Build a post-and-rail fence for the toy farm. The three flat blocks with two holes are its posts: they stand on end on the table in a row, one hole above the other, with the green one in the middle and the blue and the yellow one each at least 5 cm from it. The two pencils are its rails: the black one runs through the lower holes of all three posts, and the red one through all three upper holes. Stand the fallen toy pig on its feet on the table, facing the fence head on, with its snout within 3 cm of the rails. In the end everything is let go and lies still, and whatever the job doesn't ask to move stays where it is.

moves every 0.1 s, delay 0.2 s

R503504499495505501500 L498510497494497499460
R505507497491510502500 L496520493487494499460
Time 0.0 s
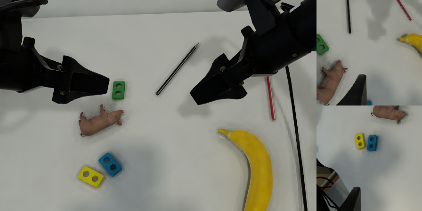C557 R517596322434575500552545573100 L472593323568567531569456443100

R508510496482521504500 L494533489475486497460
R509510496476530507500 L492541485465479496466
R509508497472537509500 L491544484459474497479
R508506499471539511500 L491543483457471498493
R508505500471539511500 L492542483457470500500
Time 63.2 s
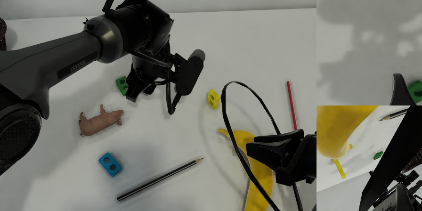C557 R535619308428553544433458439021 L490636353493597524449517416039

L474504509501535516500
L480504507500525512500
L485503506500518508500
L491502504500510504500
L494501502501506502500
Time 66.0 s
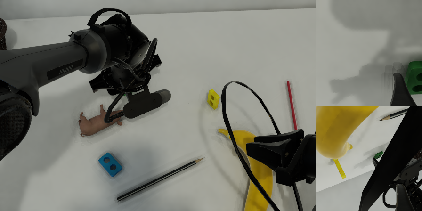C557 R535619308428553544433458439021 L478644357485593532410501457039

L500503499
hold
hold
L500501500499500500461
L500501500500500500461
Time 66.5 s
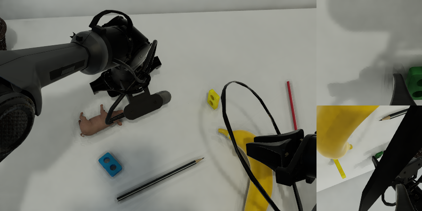C557 R535619308428553544433458439021 L478646357485594532410500456039

L499501500499500500475
L500501500499500500476
L500501500499500500476
L499500500
hold
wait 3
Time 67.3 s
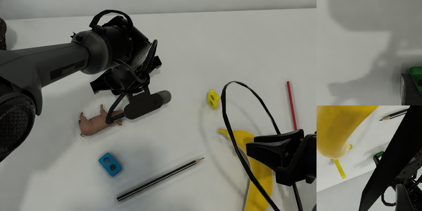C557 R535619308428553544433458439021 L478646357485594532410500456025

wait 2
L503491498503498497490
L505482497505496495490
L513477492511488483490
L522472489517481472490
L529474488518476463490
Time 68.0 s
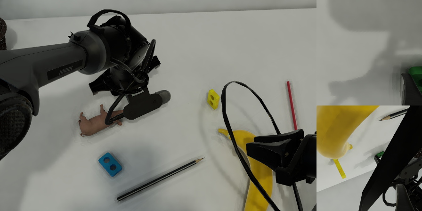C557 R535619308428553544433458439021 L478644356486594532412503453025

L533476488516475458490
L533479488512475456490
L532480487509476454490
L532481487504477452490
L532481486501478451490
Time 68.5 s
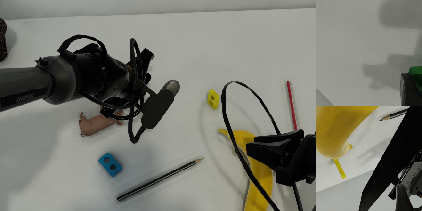C557 R535619308428553544433458439021 L487638351515585550445549432024

L532482486496480450490
L532482485493483450490
L531483485490485450490
L530485484487487451490
L529490484483489452490
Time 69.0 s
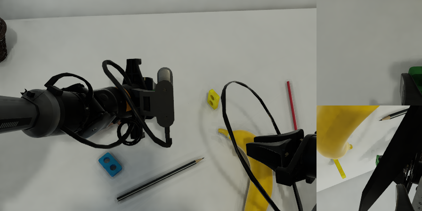C557 R535619308428553544433458439021 L498635345548567557508562422024

L528494483480491453490
L525497484480494458490
L522499485481496463490
L518501487485498474490
L514504489489500482490
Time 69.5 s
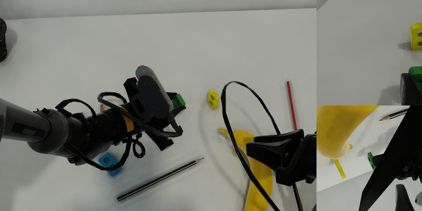C557 R535619308428553544433458439021 L507636340572543554550522416024

L510501492494501489490
L507497494498502494490
L506493495500502496490
L506492495501502497490
L505492495501502497490
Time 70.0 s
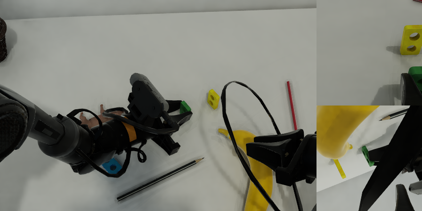C557 R535619308428553544433458439021 L510639338577537552556502417024

L505492495501502497490
L504494496501502497490
L503495497
L501497498
L500498499
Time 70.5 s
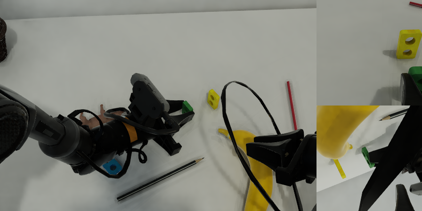C557 R535619308428553544433458439021 L511638337578535551554501416025

hold
hold
hold
hold
hold
hold
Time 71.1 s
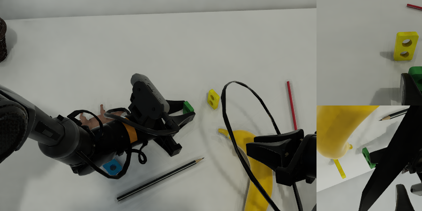C557 R535619308428553544433458439021 L511637337579534551554501416025

hold
L500503500
L500506500
L500507500500500501490
L500510499
L500510499
L500509499
L500507500
L500506500
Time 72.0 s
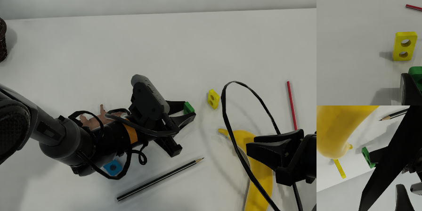C557 R535619308428553544433458439021 L512637337579534551554501416025

L499506500
L499506501
L499505501
L500503501
hold
hold
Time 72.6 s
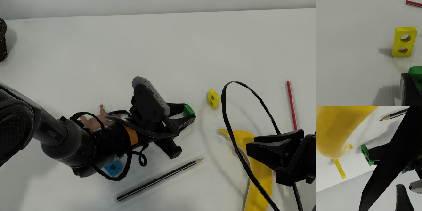C557 R535619308428553544433458439021 L512639336579535550553501415025

hold
hold
L500500501500500500516
L500500500500500500516
L500500500500500500513
hold
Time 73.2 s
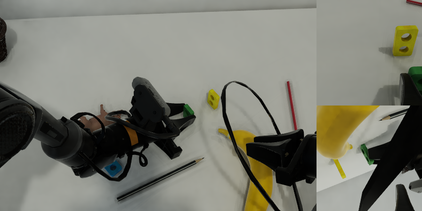C557 R535619308428553544433458439021 L512639336579535551554501416032

hold
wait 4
L500489500
L500477500
L490476493505502514500
L480481485509505527500
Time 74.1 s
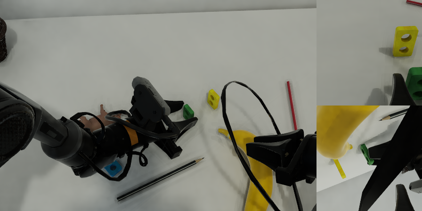C557 R535619308428553544433458439021 L512638337579535551554501416039

L471494478512508539500
L467504475512511544500
L466509474511514546500
L465510475510515547500
L465510475509517547500
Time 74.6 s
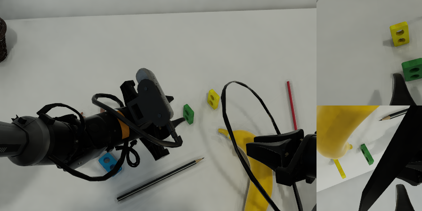C557 R535619308428553544433458439021 L504631332566555551539533414039

L465509477508518547500
L465506479505519546500
L465505481504520545500
L466505480501521545500
L466505480498520544500
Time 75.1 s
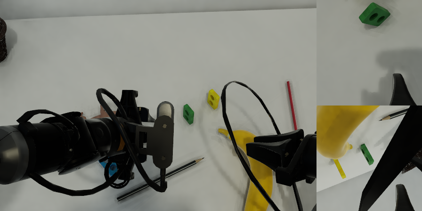C557 R535619308428553544433458439021 L492634322533583546487552415039

L466505482496520544500
L466506483494520544500
L469507485493517540500
L471507486493514535500
L477506490494510526500
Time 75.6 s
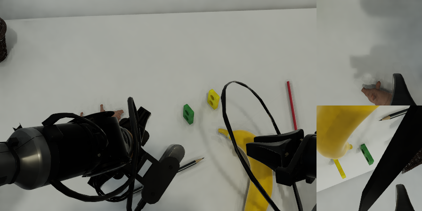C557 R535619308428553544433458439021 L481637314495592538439527426039

L481505493495506520500
L487502497497503513500
L490500499499501508500
L492499500500501505500
L493499500500501505500
